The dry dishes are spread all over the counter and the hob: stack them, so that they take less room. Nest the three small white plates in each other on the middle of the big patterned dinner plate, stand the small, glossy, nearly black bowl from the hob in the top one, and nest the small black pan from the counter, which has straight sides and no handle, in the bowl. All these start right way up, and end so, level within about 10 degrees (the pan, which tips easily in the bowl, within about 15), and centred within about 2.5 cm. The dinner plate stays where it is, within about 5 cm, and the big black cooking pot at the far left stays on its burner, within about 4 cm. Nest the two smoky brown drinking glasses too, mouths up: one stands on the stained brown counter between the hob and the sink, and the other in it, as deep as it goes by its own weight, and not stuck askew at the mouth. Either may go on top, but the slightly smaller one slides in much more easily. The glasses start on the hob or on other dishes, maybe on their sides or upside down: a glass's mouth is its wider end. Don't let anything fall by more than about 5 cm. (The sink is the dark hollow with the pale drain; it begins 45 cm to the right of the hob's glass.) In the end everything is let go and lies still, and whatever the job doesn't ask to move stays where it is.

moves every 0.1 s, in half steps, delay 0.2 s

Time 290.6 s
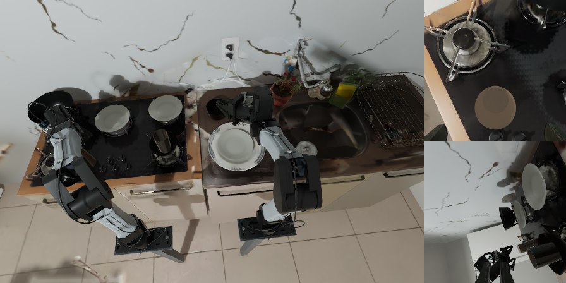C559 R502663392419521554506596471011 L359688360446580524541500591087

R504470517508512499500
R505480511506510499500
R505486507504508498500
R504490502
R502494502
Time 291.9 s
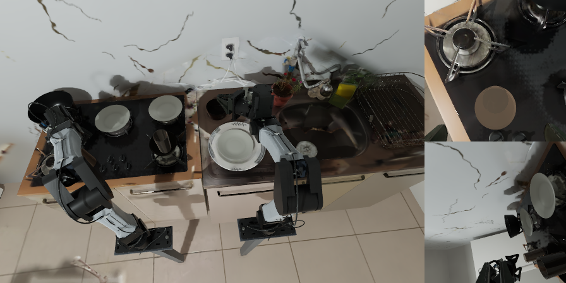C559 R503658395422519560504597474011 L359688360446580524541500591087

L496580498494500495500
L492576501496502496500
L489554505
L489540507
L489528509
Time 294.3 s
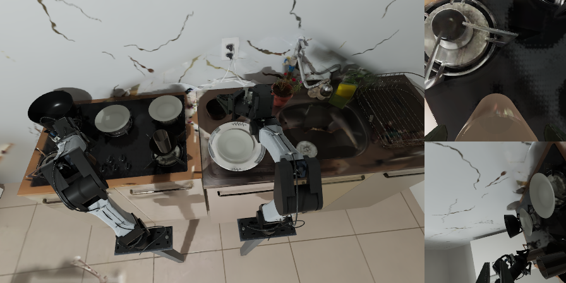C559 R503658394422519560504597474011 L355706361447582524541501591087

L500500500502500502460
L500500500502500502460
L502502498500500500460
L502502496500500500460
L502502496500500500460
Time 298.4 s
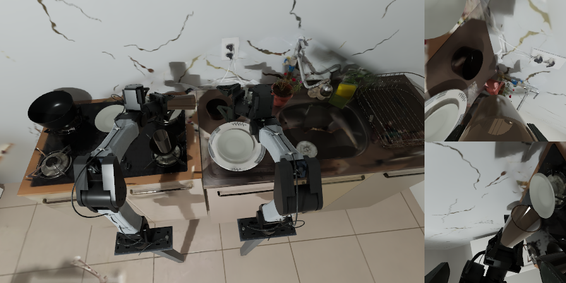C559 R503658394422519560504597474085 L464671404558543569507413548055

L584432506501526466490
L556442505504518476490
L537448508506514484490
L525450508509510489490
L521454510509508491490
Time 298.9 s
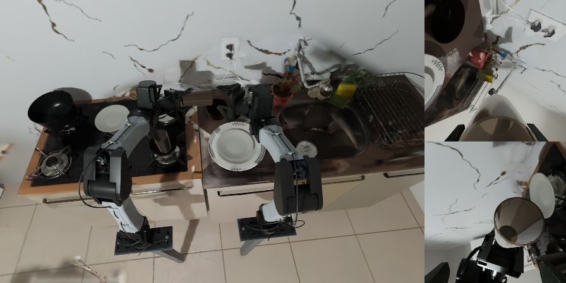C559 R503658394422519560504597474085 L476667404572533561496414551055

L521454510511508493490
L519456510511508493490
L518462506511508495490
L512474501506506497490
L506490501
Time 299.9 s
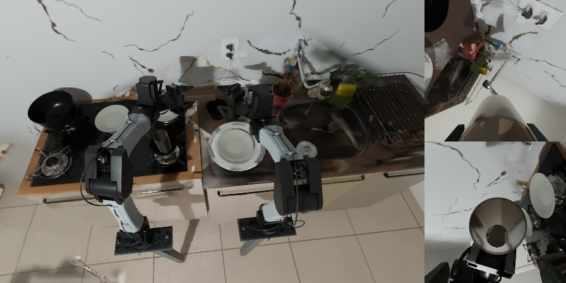C559 R503658394422519560504597474085 L479662405576528559495412548055

R472512519
R444520541
R438526554
R452542558492506499500
R471536549492508499500
R478526544494508501500
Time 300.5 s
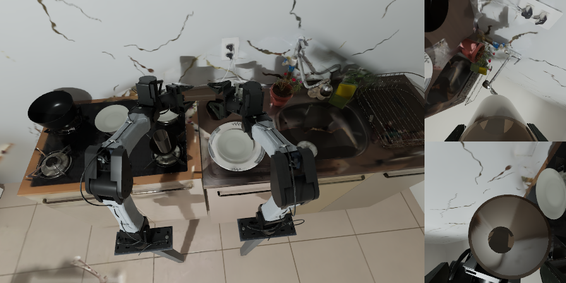C559 R493659399421518558505597478085 L479662405576528559495412548055

R489520531494508501500
R496522522492506501500
R500522516492506501500
R500524516492504501500
R501524514492504501500
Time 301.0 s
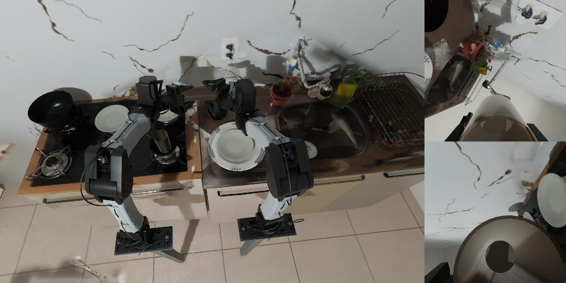C559 R490659403422517560505597478085 L479662405576528559495412548055

R501524514492502501500
R501520510494502499500
R499510506
hold
hold
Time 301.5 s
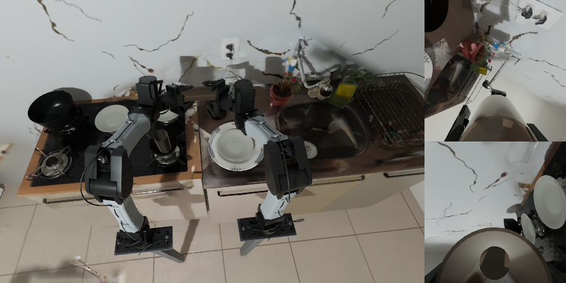C559 R490662404423519560505597475085 L479662405576528559495412548055

hold
hold
R500502500500500500460
R500502500500500500460
R500502500500500500460
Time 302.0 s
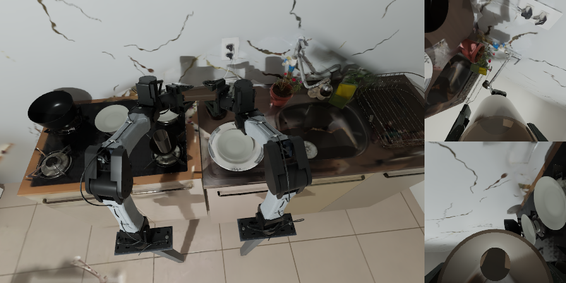C559 R490662404423519561505597475065 L479662405575528559495412548055

R500502500500500500460
R500502500500500500460
R500502500500500500460
hold
hold
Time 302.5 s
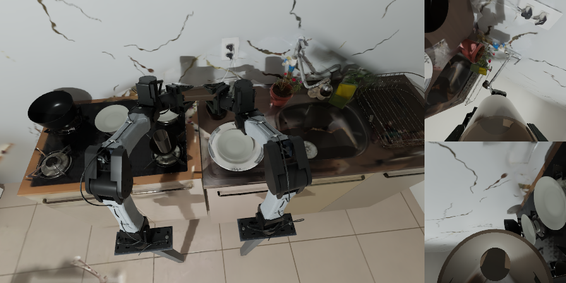C559 R490662405423519561505597475058 L479662405575528559495412548055

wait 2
L500500500500500500530
L500500500500500500530
L500500500500500500524
R500494496 L500512496
R501490494 L500512496
R501492494 L500512496
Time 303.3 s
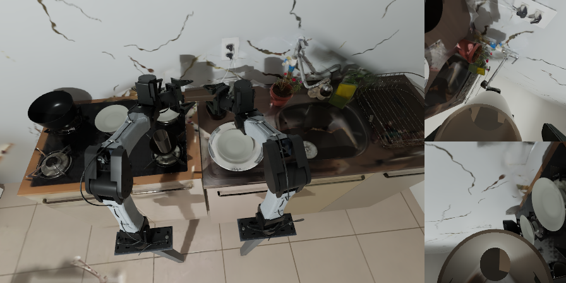C559 R490664405423520561505596474058 L479660406575527560495411546083

R501492494 L478504482
R501492494 L453494467496496500500
R500492496 L433490449
R500492496 L415482442498496502500
R530492503500502500490 L395504446497486506500
R558492508 L378526454495476512500
R582508520503508490490 L360556470492460517500
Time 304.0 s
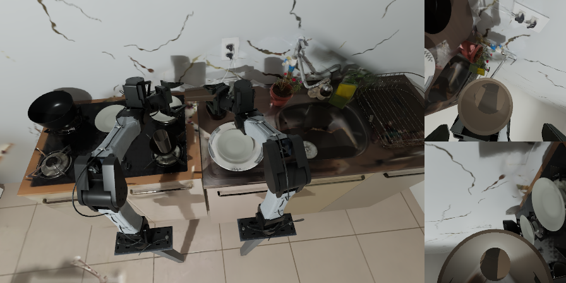C559 R490664405423520561505596474058 L467657398573528563493412547083

R597522532506510478490 L351570485492450521500
R592554547511518453490 L344580493489440527500
R586572565517522431490 L338584494489434529500
R585578581520522414490 L334582490489432533500
R592584587519522403490 L331584484487430533500
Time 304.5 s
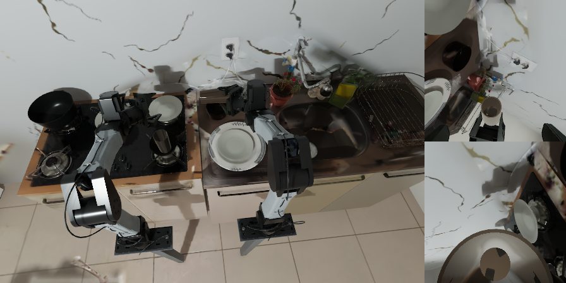C559 R506673410434535566519593469058 L438668395546539580488414549083

R602582582516520395490 L330584475485430535500
R607574577512516393490 L329584465483428534500
R614560567509512390490 L333578458483430534500
R619552560505508390490 L338574452481430532500
R626552546495504389490 L364566453481440528500
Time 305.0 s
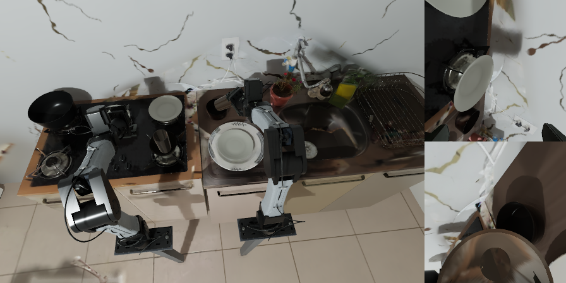C559 R522691421471563572566568468058 L407681391501549587484414549083

R633554537487502388490 L388562455482450522500
R624564530486502400490 L427554465483468514500
R616570525486502412490 L455548471485480509500
R585568518490504439490 L476538480487488505500
R557560516496504461490 L482538480490492501500
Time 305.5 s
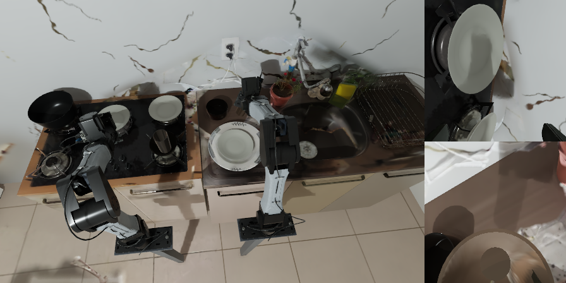C559 R540703425512573568593515467058 L390685386472551581483414548084

R537548510498504480490 L486538483490492501500
R530552501495504487490 L488538483490494501500
R527552495491504491490 L489530487492494499500
R525546492491504491490 L493516491
R525538492491504493490 L496506496
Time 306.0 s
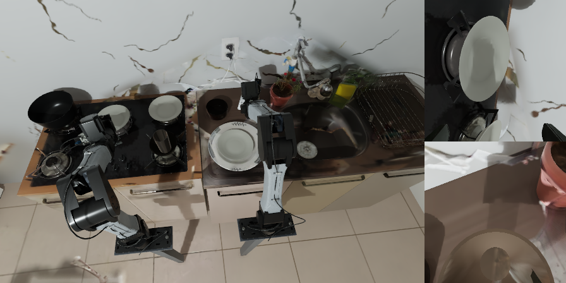C559 R544707429521568570595504468058 L388689384470554578482416551084

R525534494493506493490
R525532494493506493490
R525532494493506493490
R520530496493504493490
R515520495494502495490
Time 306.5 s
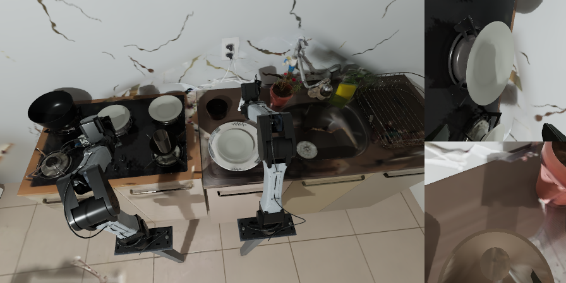C559 R546709428523569568594502467058 L388690384469555578481416552084

R506508499
R502504498
R500504498
R500504498
hold
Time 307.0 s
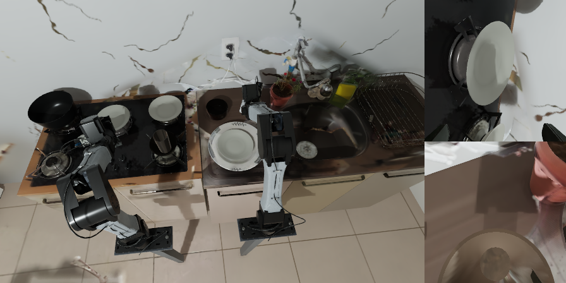C559 R548711428525570567594499466058 L388690384469555578481416551084

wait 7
R500502500500500500526
R500504500500500500526
R500504500500500500521
hold
R496502500
hold
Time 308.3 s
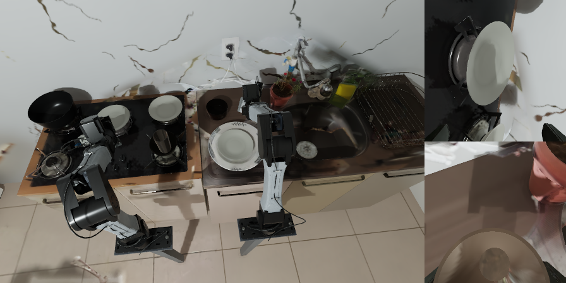C559 R548712428525570567594499466083 L388690384469555578481416551084

R494476495
R491450493502500500500
R489426489
R488396495512500503500
R482364500520498504500
R474348501522498504500
R437352490516484506500
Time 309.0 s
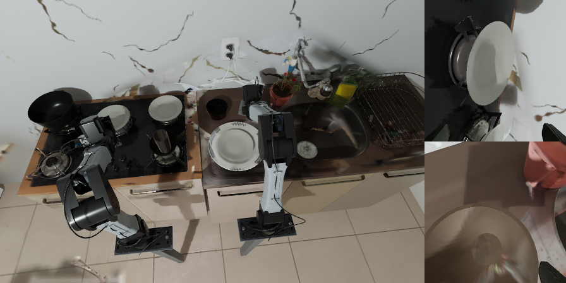C559 R549710422526575561594495466083 L388690384469555578481416551084

R404360479511468507500
R365378467509448509500
R341392462507432511500
R328406453505422513500
R323418445503416514500
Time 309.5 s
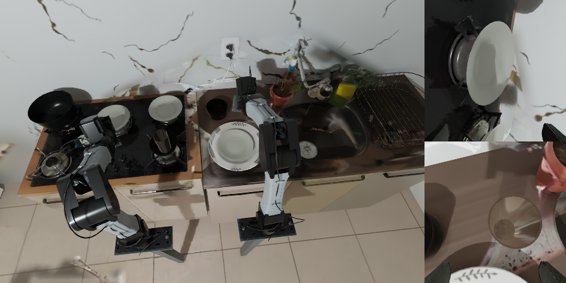C559 R533695416513577563599496485083 L388690384469555578481416551084

R321420436505412515500
R322418430508410517500
R322414424512408519500
R325414417512408519500
R328414407514406521500
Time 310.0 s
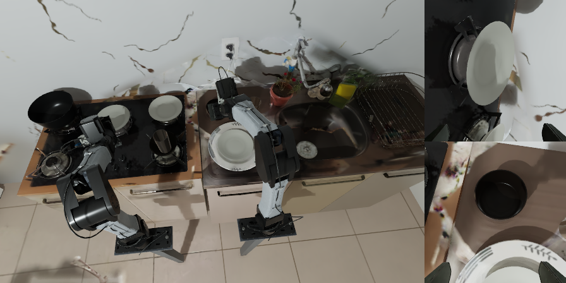C559 R501690404477579556593501537083 L388690384469555578481416551084

R328410405518406524500
R333410399522406526500
R335410396524406526500
R347424399524410526500
R358434406524414526500
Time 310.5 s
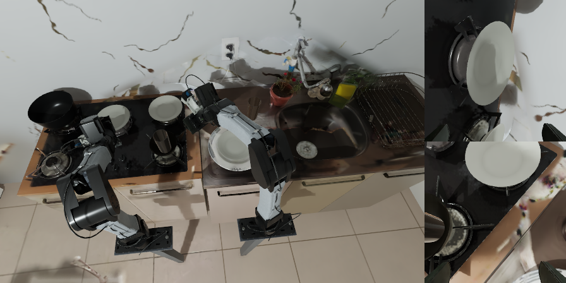C559 R471686386444575535559506581083 L388690384469555578481416551084

R389456425520428520500
R412474437517442516500
R442470460513462513500
R460462474509474513500
R473458485507484513500
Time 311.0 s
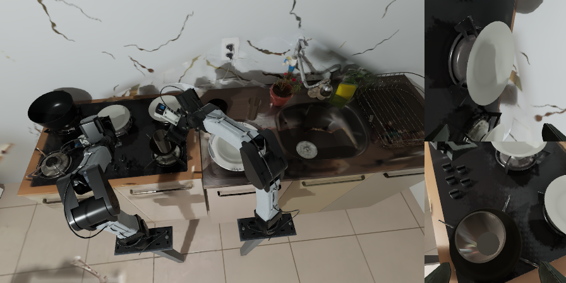C559 R453684373428568516522500597083 L388690384469555578481416551084

R477460488505488513500
R477462490503490510500
R479464490503492510500
R483470490501492508500
R489484489500494504500
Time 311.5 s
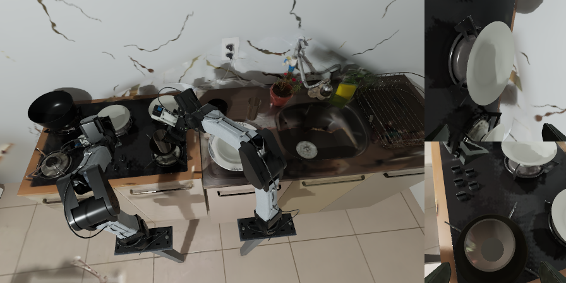C559 R450681373425565515518499598083 L388690384469555578481416551084

R495488493
R498496496
hold
hold
hold
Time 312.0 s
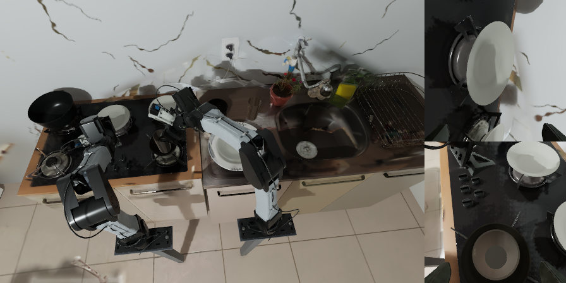C559 R449679372424563512515499599083 L388690384469555578481416551084

R500528500
R498560500498500496500
R494582499497500494500
R494600495493502491500
R492590497493502491500
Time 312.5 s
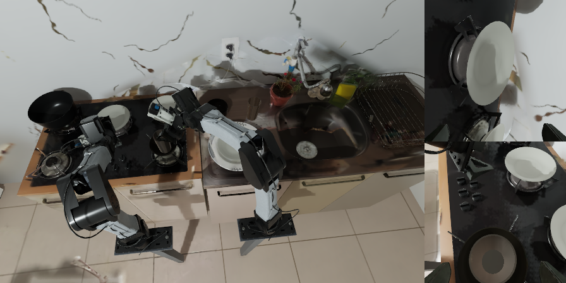C559 R447681373422561513515497599083 L388690384469555578481416551084

R492576497495504491500
R492560501495504493500
R494554501495506493500
R500546502495506493500
R504538500495506493500
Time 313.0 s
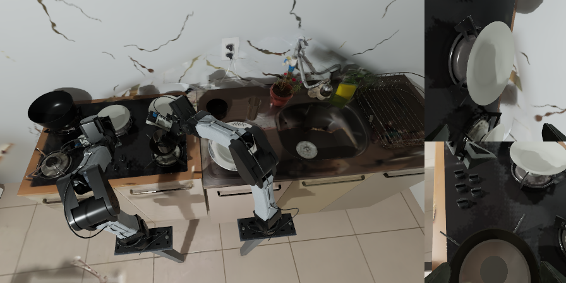C559 R443690373422562512513497599083 L388690384469555578481416551084

R508532501495506493500
R508530501494506495500
R508530501494506495500
R508530501494506495500
R510530499495506493500
R508522499496504496500
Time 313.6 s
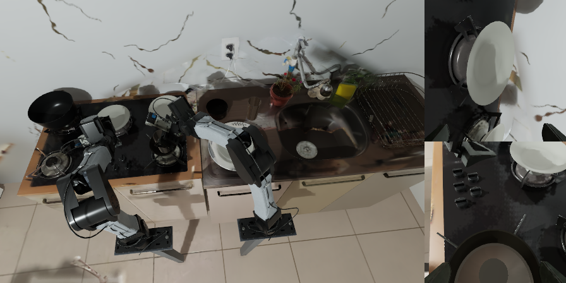C559 R443692373423562512514497599083 L388690384469555578481416551084

R504510500
hold
hold
R500500500500500500460
R500500500500500500460
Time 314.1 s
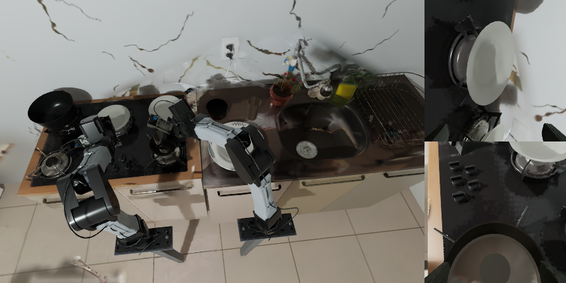C559 R444695373424564513515499599083 L388690384469555578481416551084

R500500498500500500460
R502500500500500500460
R502500500500500500460
R502500500500500500460
hold
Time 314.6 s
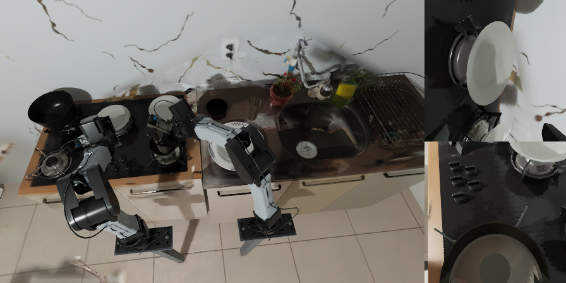C559 R444695373424564513515499599057 L388690384469555578481416551084

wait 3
R500464502502500500490
R498430504504500502490
R495396510506500505490
R492368515511500509490
R509344531513504513490
R530334539513508513490
R576354566513514515490
